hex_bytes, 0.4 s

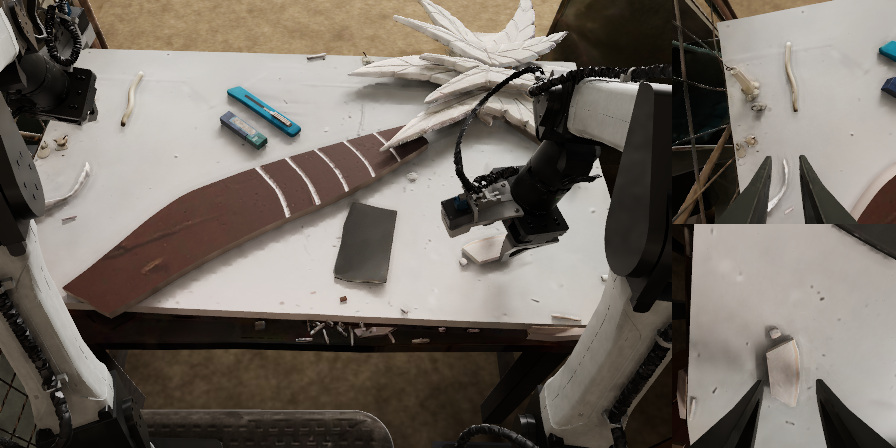R 231 667 414, -20 98 -3, -27 -2 96, 53. L -344 607 577, 6 90 42, 98 2 -18, 28. Camera 692, 2 84 54, 100 -2 0

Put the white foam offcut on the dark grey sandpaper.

7F37FD8017F68027FE6CE6EE7E08167EB642849B2F
